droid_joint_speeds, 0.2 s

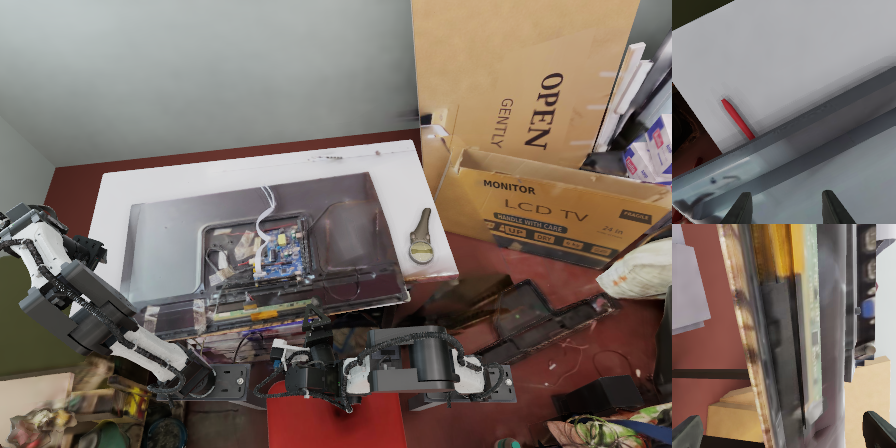R joints 91 121 44 29 65 -35, 144 63 22, 90 31 -31, 35 -6 94, 93. L joints 48 102 84 -65 1 -26, 238 574 127, 10 8 -99, 96 -27 7, 40. Camera -107 -21 985, 48 2 -88, 1 -100 -2

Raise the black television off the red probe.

[-0.09, 0.35, 0.07, 0.83, 0.13, -0.81, 0.00, 0.25, 0.37, 0.20, -0.09, 0.04, -0.14, 0.57]
